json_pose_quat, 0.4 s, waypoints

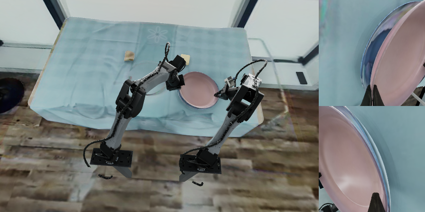R 403 -330 34, 22 67 -71, -16 -69 -71, 0. L 405 -103 78, 16 -38 -91, 14 -91 40, 4. Camera -187 -8 986, 46 1 -89, 7 -100 2
{"right": {"position": [0.403, -0.330, 0.034], "rotation": [0.376, -0.917, 0.115, -0.072], "gripper": 0.000}, "left": {"position": [0.405, -0.103, 0.078], "rotation": [0.200, 0.974, 0.086, 0.066], "gripper": 0.004}}

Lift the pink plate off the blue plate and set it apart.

{"right": {"position": [0.392, -0.344, 0.078], "rotation": [0.313, -0.941, 0.120, -0.049], "gripper": 0.019}, "left": {"position": [0.399, -0.102, 0.082], "rotation": [0.205, 0.974, 0.082, 0.057], "gripper": 0.000}}
